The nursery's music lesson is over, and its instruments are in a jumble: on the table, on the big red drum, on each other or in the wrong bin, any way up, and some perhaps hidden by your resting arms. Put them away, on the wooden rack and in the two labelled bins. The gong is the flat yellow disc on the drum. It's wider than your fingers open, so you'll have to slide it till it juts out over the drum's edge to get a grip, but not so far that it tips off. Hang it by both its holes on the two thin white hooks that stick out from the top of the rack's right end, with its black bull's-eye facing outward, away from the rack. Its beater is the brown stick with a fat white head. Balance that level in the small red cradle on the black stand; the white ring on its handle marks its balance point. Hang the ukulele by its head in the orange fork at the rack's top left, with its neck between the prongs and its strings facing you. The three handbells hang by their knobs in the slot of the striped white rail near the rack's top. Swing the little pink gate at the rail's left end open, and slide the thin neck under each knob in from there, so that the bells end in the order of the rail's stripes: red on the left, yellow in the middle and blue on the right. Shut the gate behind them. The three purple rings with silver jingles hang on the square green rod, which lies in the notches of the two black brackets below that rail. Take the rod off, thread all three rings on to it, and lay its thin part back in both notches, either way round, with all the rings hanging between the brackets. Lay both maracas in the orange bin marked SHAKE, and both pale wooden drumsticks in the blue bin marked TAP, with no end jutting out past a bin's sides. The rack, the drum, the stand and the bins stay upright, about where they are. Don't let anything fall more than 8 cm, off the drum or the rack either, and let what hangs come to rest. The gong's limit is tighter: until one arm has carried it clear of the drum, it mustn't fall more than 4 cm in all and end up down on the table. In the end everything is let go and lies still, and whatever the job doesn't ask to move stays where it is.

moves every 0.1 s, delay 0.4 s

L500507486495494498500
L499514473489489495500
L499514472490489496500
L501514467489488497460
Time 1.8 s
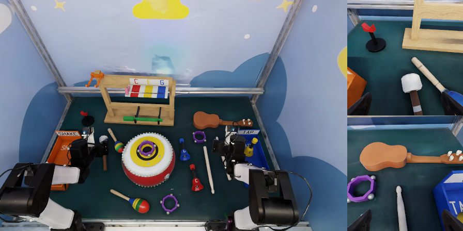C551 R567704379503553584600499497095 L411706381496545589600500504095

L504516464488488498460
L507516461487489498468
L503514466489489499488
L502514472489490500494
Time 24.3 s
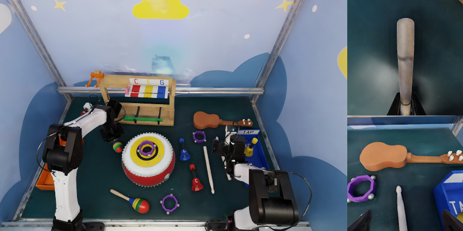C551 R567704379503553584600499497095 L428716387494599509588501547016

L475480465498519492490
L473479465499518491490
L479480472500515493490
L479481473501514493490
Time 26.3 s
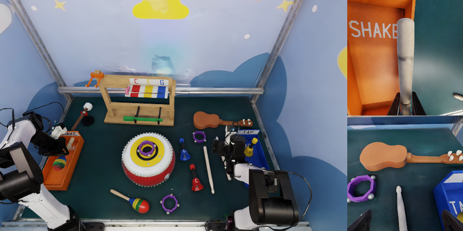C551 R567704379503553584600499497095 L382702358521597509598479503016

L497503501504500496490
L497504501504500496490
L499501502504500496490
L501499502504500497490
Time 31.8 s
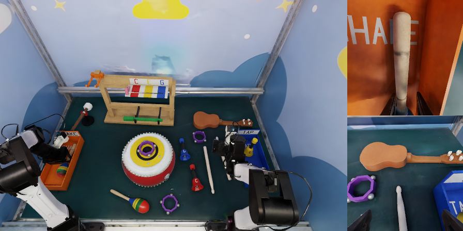C551 R567704379503553584600499497095 L378719359527595514596473501028

L505471490504512506500
L520481484502519506500
L529487481501524505500
L539493478500527503500
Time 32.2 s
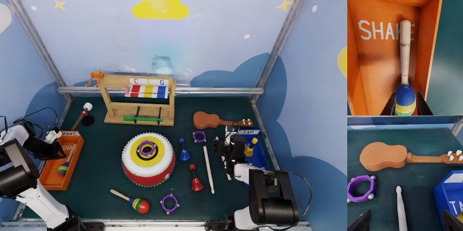C551 R567704379503553584600499497095 L375707358526596514596474500028

L542495477500528502500
L542497476500528501513
L541497477500527501513
L539497478501527500507
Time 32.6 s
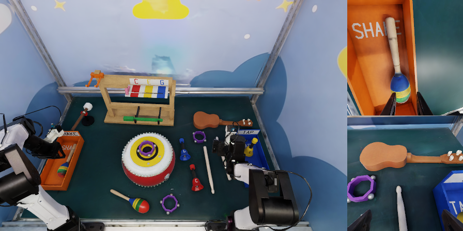C551 R567704379503553584600499497095 L378702355523596513597478487028

L539498478501527499500
L538498478501527499500
L538499477502527498500
L536499478502527498500
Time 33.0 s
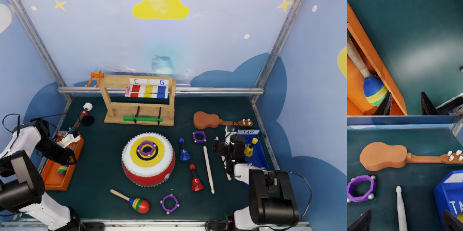C551 R567704379503553584600499497095 L394702349525597503588478458040

L535499478503526497500
L535499479503526496500
L535499478504526495500
L535498479504526494500
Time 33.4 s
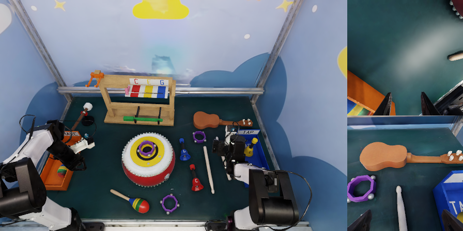C551 R567704379503553584600499497095 L406703343526596496573478435040

L536498480505526493500
L535498481505526493500
L535499481506525492500
L534498483507525491500
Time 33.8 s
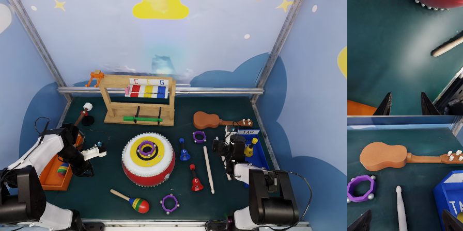C551 R567704379503553584600499497095 L417704337525596491552478418040

L533498484507525491500
L533498485508525490500
L532499485508525490500
L531500484508525489500
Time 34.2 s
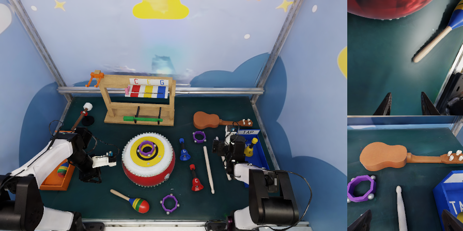C551 R567704379503553584600499497095 L427705331526596486527479406040

L531499485508525489500
L523498490506517491500
L521498491507516491500
L519499492507515491500
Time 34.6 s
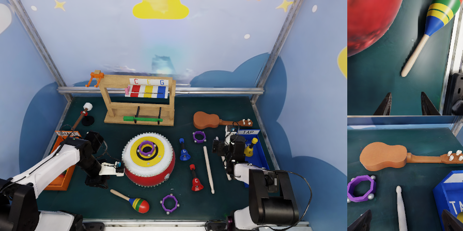C551 R567704379503553584600499497095 L435705326527595484504483402040

L519499490506516492500
L518499491505514492500
L516499493505512493500
L513500493504511493500
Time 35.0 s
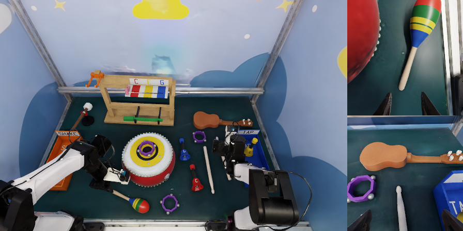C551 R567704379503553584600499497095 L443706322529594484480489403040

L513499493504510493500
L510499495503508494500
L509499493503507494500
L508499492502507495500
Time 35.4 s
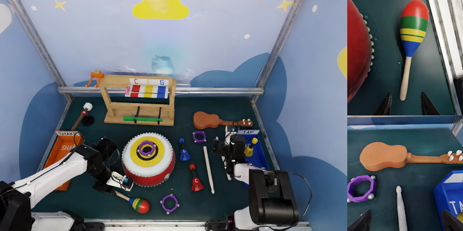C551 R567704379503553584600499497095 L447707320530594484467494406040

L508499492501506495500
L507498494501505495500
L505498496501503495500
L504498496500502496500
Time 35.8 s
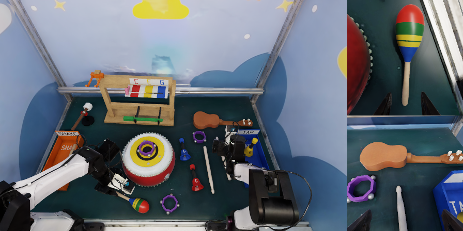C551 R567704379503553584600499497095 L449708319530594484460497408040

L504497496500502496500
L504497496500502496500
L503497497500501496500
L502498497
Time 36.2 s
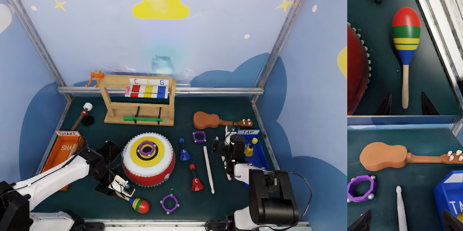C551 R567704379503553584600499497095 L450708318530594484457498410040

L501499499
hold
hold
hold
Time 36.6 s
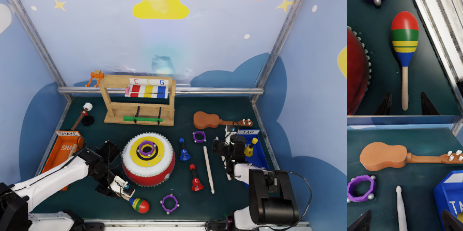C551 R567704379503553584600499497095 L450707317532593483456499410040

hold
L505508503502499500500
L510516505503498499500
L511522504503498499500
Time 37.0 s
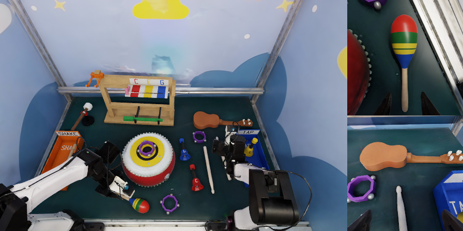C551 R567704379503553584600499497095 L451707317534593483455500411040

L510523503
L508518504502498500500
L507515504
L506512504
L505512502500498501500
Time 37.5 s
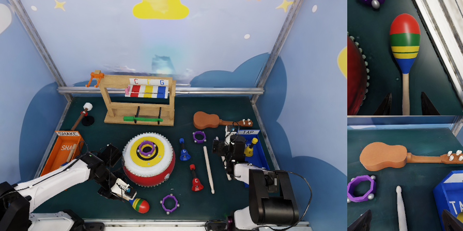C551 R567704379503553584600499497095 L453712316535592484455502411040

L503509502
L502508501
L501509499499499502500
L500510497499499503500
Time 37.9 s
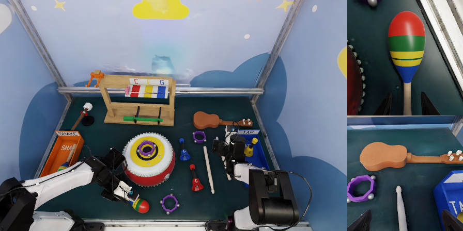C551 R567704379503553584600499497095 L454716316536592485455503411040

L500510497498499503500
L499507498499499503500
L499505500
L499504501
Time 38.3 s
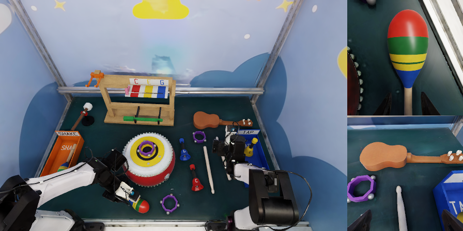C551 R567704379503553584600499497095 L455718316535592485455502411040

L499503501
L498503501
L498503500
L498503501
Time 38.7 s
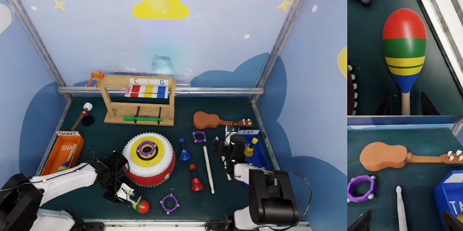C551 R567704379503553584600499497095 L456719315535592484455501411040

L498502501
L499501501
hold
hold
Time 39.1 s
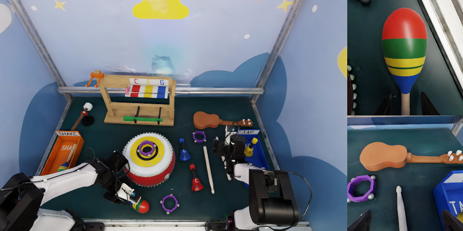C551 R567704379503553584600499497095 L456720315534592483455500411040

hold
hold
L500500501500500499460
L500500501500500499460
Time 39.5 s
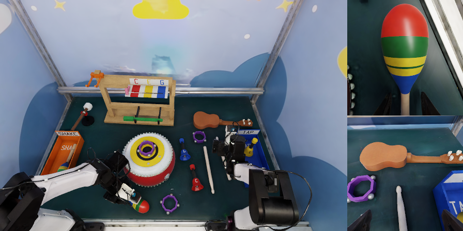C551 R567704379503553584600499497095 L455720315533593484456500410040

L500500501500500499482
L500500500500500499490
L500500499500500500490
L500500499500500500490
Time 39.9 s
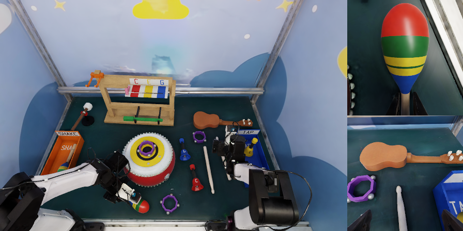C551 R567704379503553584600499497095 L455720315533593484456500410015

L498489495498500501490
L495479492496500502490
L492471494496499503490
L493467500498498502490
L481472503498493504490
L467478504497487508490
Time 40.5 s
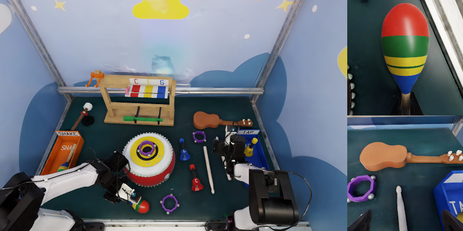C551 R567704379503553584600499497095 L455720314532593483456499410012

L457483506496483511490
L454485507496481512490
L467488505498487509490
L468489505498487509490
